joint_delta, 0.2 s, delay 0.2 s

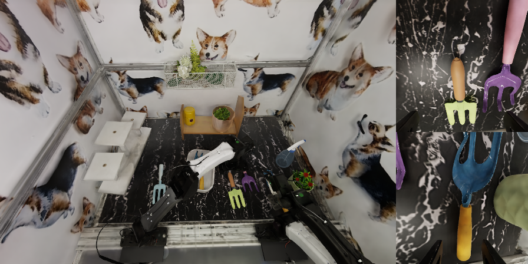R joints 15 35 23 -61 22 -5, 136 -334 70, 34 -33 -88, 22 -88 42, 44. L joints -57 141 139 -80 5 -61, 264 -122 101, 0 -13 -99, 6 -99 13, 89. Camera -114 66 872, 64 -2 -76, -3 -100 0

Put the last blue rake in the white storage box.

R403483440608469387491 L512395334546481515501
